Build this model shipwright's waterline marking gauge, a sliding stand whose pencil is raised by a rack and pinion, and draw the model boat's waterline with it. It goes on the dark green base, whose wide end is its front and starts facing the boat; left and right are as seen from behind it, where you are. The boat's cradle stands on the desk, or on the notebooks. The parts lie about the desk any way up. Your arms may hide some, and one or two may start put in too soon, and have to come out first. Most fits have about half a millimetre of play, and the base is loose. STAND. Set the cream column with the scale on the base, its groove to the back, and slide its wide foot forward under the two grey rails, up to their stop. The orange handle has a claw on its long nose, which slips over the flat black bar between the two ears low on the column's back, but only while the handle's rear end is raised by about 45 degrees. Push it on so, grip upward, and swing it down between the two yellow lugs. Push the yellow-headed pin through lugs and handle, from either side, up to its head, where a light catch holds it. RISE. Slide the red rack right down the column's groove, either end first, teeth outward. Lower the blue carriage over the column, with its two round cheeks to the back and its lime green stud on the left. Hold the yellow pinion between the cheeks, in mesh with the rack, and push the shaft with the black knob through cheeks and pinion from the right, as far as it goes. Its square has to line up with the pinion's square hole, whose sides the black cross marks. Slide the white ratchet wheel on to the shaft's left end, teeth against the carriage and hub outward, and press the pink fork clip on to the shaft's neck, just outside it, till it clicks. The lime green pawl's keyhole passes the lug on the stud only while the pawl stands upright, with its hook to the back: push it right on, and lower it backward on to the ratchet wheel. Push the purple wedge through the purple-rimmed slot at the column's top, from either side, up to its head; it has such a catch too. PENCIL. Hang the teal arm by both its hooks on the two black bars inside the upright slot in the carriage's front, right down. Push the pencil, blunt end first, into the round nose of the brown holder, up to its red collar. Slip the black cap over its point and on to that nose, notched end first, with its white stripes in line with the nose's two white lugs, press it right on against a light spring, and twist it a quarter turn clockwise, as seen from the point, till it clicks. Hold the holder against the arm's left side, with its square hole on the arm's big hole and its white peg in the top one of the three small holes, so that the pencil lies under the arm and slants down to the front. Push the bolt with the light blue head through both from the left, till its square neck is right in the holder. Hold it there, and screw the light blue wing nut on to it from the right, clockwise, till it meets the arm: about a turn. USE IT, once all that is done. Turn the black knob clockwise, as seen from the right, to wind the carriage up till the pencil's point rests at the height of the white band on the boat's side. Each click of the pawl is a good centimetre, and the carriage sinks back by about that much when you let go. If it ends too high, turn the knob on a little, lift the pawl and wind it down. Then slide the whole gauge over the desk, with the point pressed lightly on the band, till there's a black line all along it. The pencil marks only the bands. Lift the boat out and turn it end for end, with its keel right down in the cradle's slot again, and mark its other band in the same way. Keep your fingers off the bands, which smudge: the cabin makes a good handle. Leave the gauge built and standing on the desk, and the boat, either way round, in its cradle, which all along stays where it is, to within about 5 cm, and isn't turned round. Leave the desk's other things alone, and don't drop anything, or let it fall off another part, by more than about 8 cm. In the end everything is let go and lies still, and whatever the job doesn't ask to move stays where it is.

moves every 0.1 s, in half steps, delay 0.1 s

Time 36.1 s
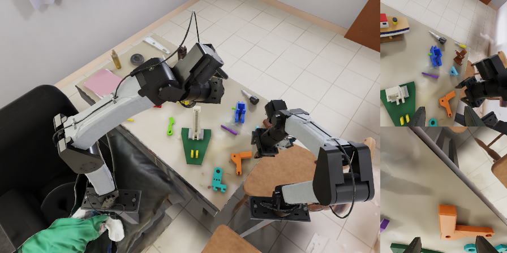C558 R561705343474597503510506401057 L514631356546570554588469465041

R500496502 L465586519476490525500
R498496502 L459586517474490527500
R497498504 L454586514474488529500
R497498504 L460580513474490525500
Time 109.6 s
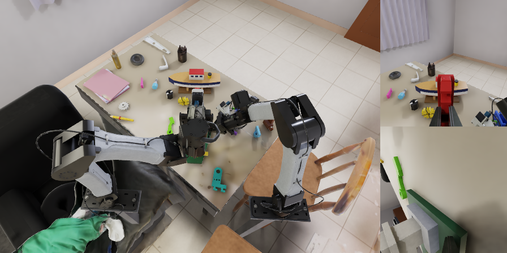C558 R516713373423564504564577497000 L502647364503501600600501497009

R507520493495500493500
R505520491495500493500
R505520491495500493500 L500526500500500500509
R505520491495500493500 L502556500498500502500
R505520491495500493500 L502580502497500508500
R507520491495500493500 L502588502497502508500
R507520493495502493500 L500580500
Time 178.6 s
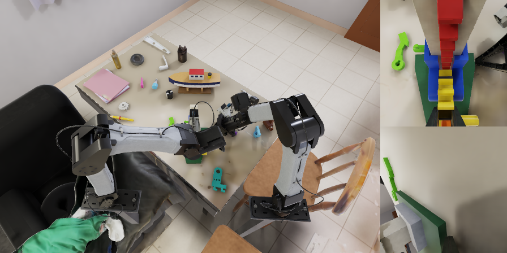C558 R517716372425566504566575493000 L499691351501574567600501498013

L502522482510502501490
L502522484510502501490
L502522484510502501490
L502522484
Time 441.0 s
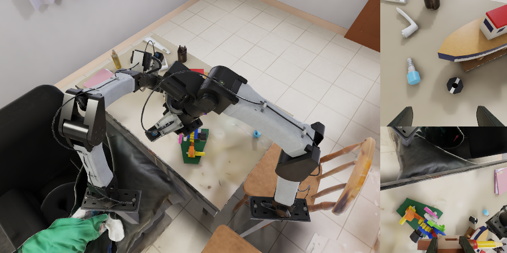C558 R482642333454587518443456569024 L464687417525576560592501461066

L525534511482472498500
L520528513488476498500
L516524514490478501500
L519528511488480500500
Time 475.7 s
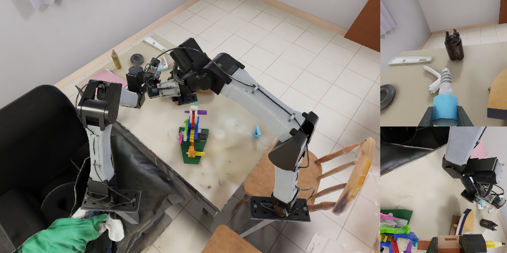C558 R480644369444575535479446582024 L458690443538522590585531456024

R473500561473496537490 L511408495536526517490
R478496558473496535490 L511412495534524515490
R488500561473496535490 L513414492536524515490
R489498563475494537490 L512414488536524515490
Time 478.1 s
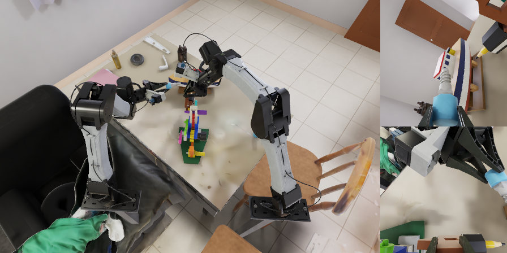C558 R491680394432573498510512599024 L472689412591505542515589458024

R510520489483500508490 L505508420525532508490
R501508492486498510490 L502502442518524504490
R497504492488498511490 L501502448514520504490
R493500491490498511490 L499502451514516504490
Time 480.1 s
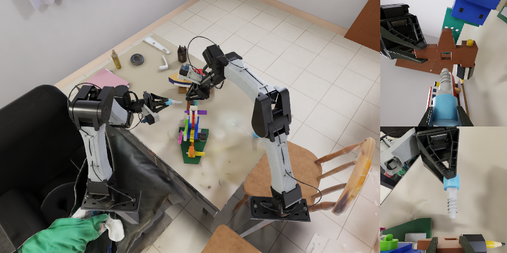C558 R492682393429570492509520598024 L473691394598503519502597475024

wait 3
R506500501
R512500502502502502490
R512500502
R516500498
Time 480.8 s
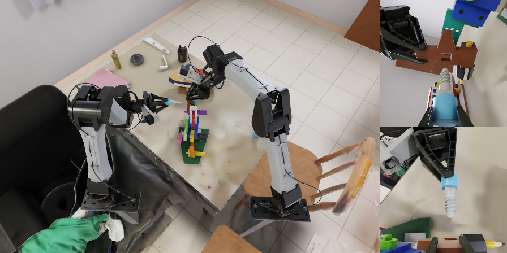C558 R493683394429570493510519598024 L473691394598503519502597474024

R519496493
R513490492
R509486491
R505484491
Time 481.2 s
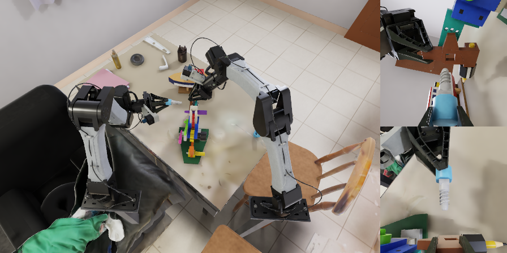C558 R495685394429571493512521597024 L473692394598503519502597474024

R504484488
R502484488
R504484488
R501478492
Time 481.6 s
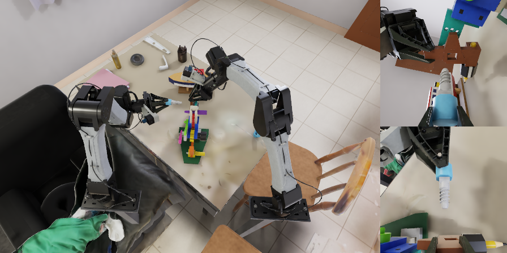C558 R496686394430571492511522597024 L473692394598503519502597474024

R501474496503500505490
R498476498503500505490
R500486498
R500498498
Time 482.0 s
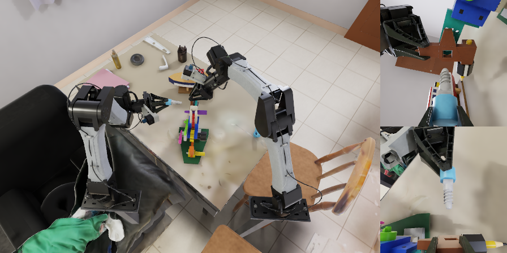C558 R496682393428569494510519598024 L473691394598503519502597474024

R500506500
R500506500
R500504502
R500504500
R500504500
R500504502
R500504502
R500504502
R500504502
R500504502
R500504502
R500504502
R500504500
hold
hold
hold
R500504502
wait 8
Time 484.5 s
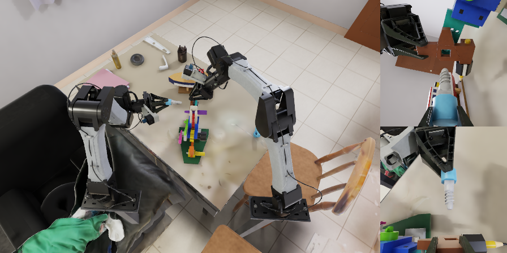C558 R496682393428569493510520597024 L473691394598503519502597474024

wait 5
R502500498
R506500499
R508500499502500502490
R508500499
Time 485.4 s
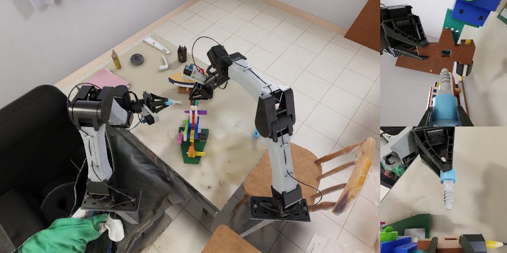C558 R496682393428569494511520597024 L473691394598503519502597474024

R513502496
R516504490
R514500488
R512496489
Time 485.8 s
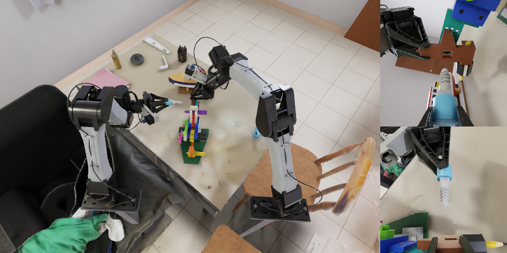C558 R497684394428569494511521597024 L473691394598503519502597474024

R511494491
R509492491
R509492491
R509492491
R509490493
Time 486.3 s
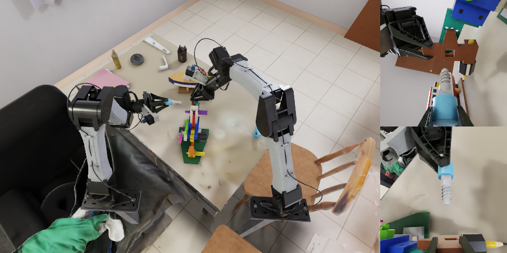C558 R497685393428569492511522597024 L473691394598503519502597474024

R506484499
R504484501
R500486502
R500486502
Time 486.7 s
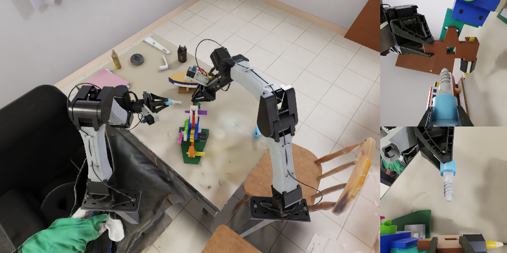C558 R498684392428569493510521597024 L473691394598503519502597474024

R500488502
R500490502
R500490502
R498492502
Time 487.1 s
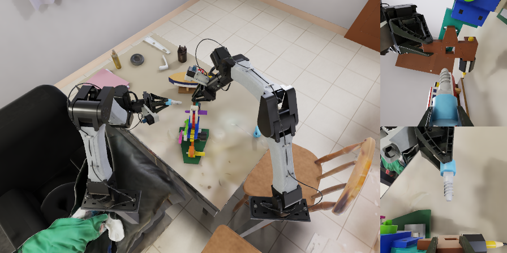C558 R498683392428569493510520597024 L473691394598503519502597475024

hold
R498504502
R498506502
R498506502
R498506502
R498506502
R498506502
R498506500
R498504500
R498504500
R498506498496500499490
R498506498
R498504498494502499490
R499506496492502499490
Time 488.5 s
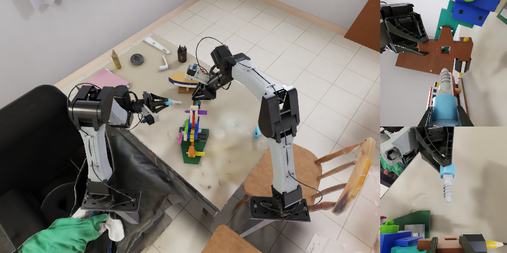C558 R499682393428569495510519598024 L473691394598503519502597475024

R499508496494502499490
R498508498
R498512498
R498514498494500499490
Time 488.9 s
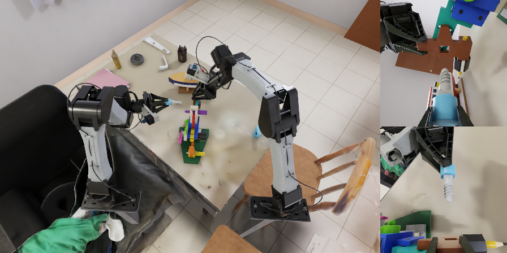C558 R499682393428569494511520597024 L473691394598503519502597475024

R498514498
R498510498
R498506498
R498504498
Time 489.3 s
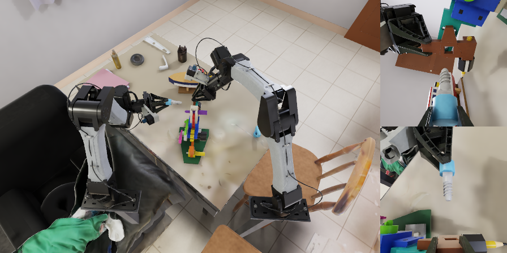C558 R499683393428569493511521597024 L473691394598503519502597475024

R498506498
R498508498496500499490
R498510498
R498512498
R498510498
R498508498
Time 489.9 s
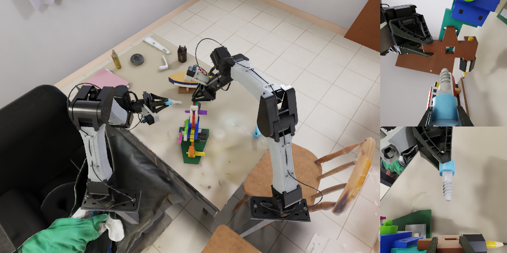C558 R498684393428569493512522597024 L473691394598503519502597475024

R498506498
R500506498
R498506498
R498506498
R500506498
R500504498
R500504498
R500504498
R500504498
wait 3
R498502498
R496502497
R494500497
R494500499502498500490
R494500501
R494500501
R492500501
R490498501
R490498501
R492498501
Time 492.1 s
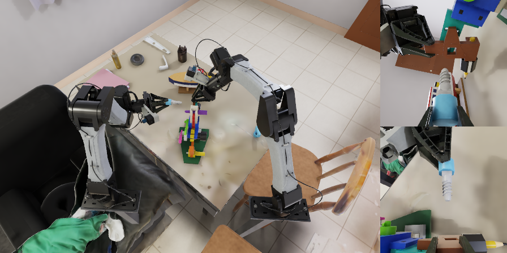C558 R498685393428569492512523597024 L473691394598503519502597475024

R492498501
R492498501
R492498501
R492498501
R494498501
R496498501
hold
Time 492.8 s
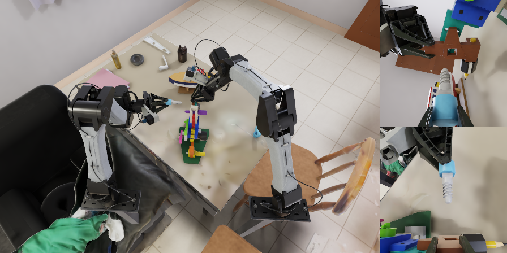C558 R497685393428569492511523597024 L473691394598503519502597475024

hold
hold
hold
hold
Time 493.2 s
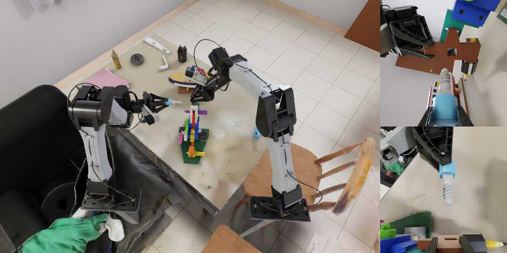C558 R497685393428569492511522597024 L473691394598503519502597475024

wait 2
R500498502502500500490
R498498502
R498496502504500501490
R496496501
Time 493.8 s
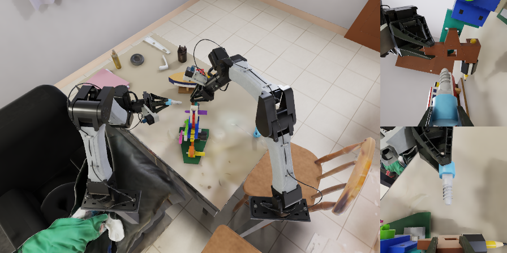C558 R497685393428569493511521597024 L473691394598503519502597474024

R498496500
hold
hold
hold
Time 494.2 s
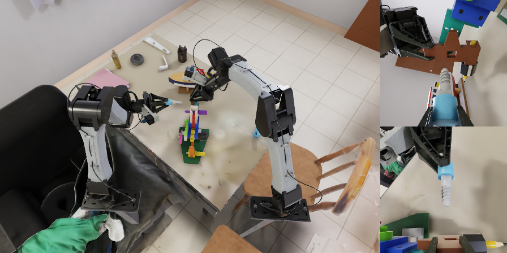C558 R496685393428569494511520597024 L473691394598503519502597474024

R500496498
R498496498
R498496498
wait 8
R500494498502498502490
R501490496
R501484496504496503490
R501480494506496503490
R499476494505496505490
R499472492507494505490
R499474492507494505490
R501474494507496505490
R501476494505496505490
R501476494506496503490
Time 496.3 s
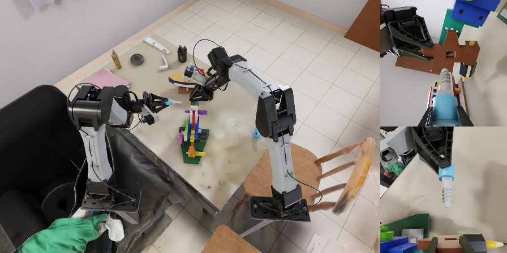C558 R496684393428569494510520598024 L473691394598503519502597474024

R501478494506496503490
R501478494506496503490
R501480494
R501486496
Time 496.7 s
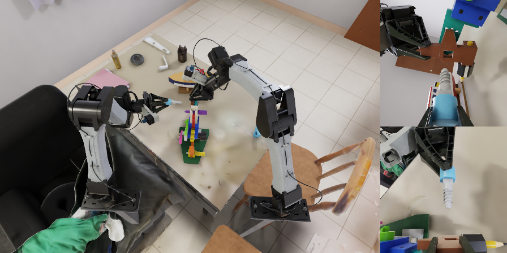C558 R496682393427568494509517598024 L473691394598503519502597474024

R501496496
hold
hold
hold
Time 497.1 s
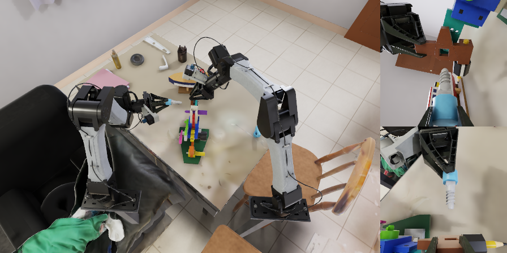C558 R496681392427568494508517598024 L473691394598503519502597474024

R502504500
R502506500498502498490
R504506503
R506508503499502496490
R506506503
R503506505
R503506506
R503506506
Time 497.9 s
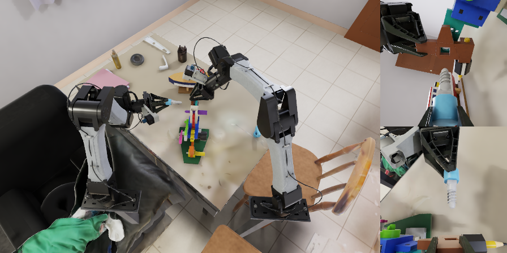C558 R496682392427568494508518598024 L473691394598503519502597474024

R503506506
R503506506
R503504506
R501504504
R501502504
hold
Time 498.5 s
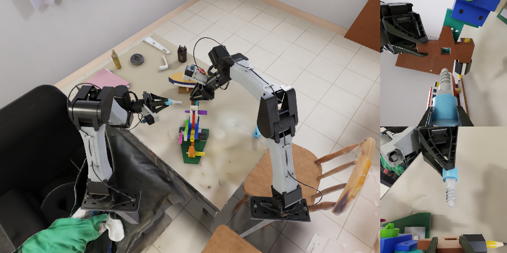C558 R497682392428569494509517598024 L473691394598503519502597474024

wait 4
R501502504
R503502505500502500490
R503504505
R504504503498504500490
R502504502
R502504502
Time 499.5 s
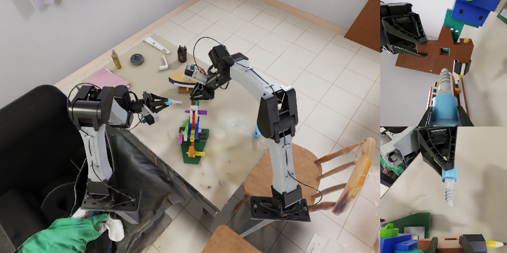C558 R497682393428569495509517598024 L473691394598503519502597474024

R502504500
R502504500
R502504500
R504506499
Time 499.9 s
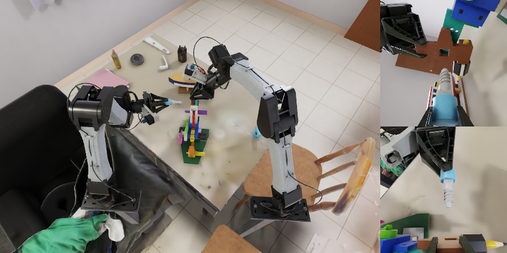C558 R496681393428569495510517598024 L473691394598503519502597474024

R505506497
R505506497
hold
R502496500
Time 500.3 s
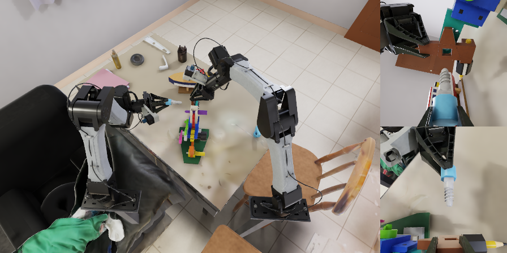C558 R497683393428569495510518598024 L473691394598503519502597474024

R502496500
R502496500
R502496500
R502496500
R502494502
R502494502
R500494500
R500494502
R500494500
R500494500
R500494502
R500494502
R500494502
R500494502
R500496502
R500496502
R500494502
R500496502
R500494502
R500496500
R500496500
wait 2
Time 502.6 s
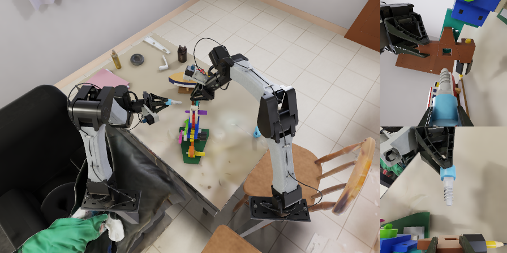C558 R497682393428569495510518598024 L473691394598503519502597474024

hold
hold
hold
R498500498
R498498498
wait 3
R500498498
hold
R500500498498500500490
hold
hold
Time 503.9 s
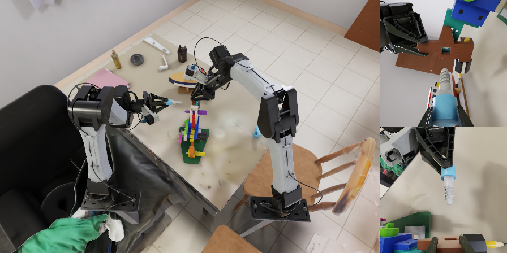C558 R497682392428569495510518598024 L473691394598503519502597474024

hold
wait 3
R502502502
R504504501
R504504503
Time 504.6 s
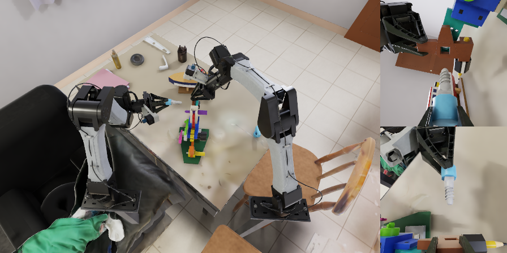C558 R497681392428569495510518598024 L473691394598503519502597474024

R506506501498502500490
R508506501
R508508501496502499490
R508508501
R508508501
R508506503
R508506503
R506506503
R502506502
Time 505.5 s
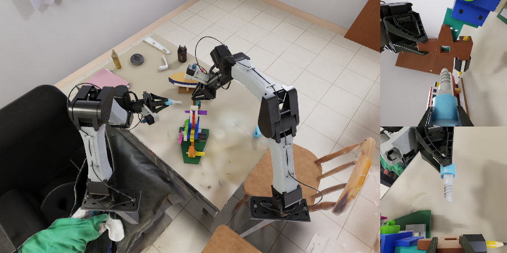C558 R499682393428570495511519597024 L473691394598503519502597474024

R500506500
R500506500
R500506500
R500506500
R498506500
R500506500
R500506500
R500506500
R500506500
R500506500 L514496498
R500506500 L527496496500502502490
R500506498 L535494497
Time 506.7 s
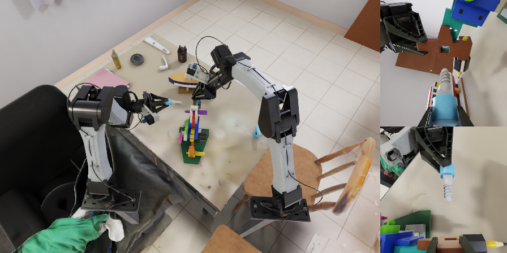C558 R499681393428569495511519597024 L473692394598504519501596474024

R500506498 L541490498504504503490
R500506498 L538484499506502503490
R500506498 L534480503508502503490
R500506498 L529476506512502502490
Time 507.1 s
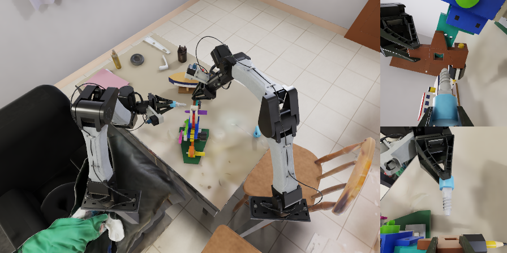C558 R499681393428569495511519597024 L479694393598506517499595468024

R500506500 L521470509516500502490
R500504498 L521470509514500502490
R500504498 L523468509514502502490
R500506498 L527468508516502500490
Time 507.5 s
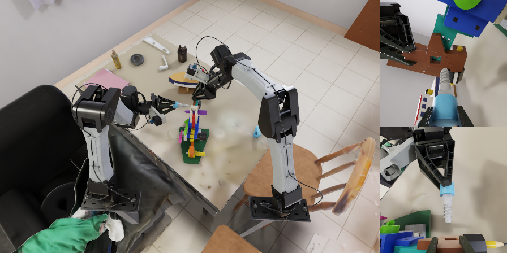C558 R499682393428569495511519597024 L481694393598508517498595468024

R500504500 L525466508516502500490
L519468507514502500490
L513468508514502500490
L511468508514502500490
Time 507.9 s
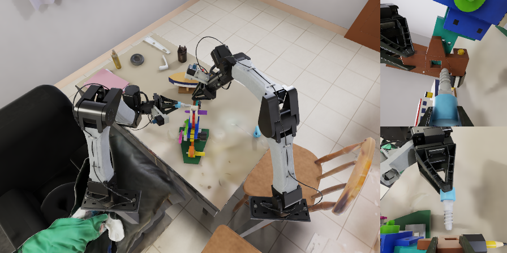C558 R499682393428569495511519597024 L483694393598508517497595469024

L511470508514502498490
L511468508514502498490
L511470506512502498490
L508476503510502499490
